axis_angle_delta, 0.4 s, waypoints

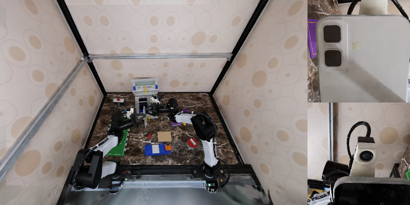R 349 105 232, -13 99 8, 11 9 -99, 43. L 291 125 216, 43 -90 -8, -5 -11 99, 71. Camera -130 60 887, 64 -1 -76, -1 -100 0

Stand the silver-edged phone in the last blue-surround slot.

right position: -0.6 0.2 0.2; rotation: -0.11 0.34 0.94 1.2; gripper: 1.1
left position: -0.5 -0.5 0.9; rotation: -0.07 -0.79 -0.61 3.4; gripper: 6.0
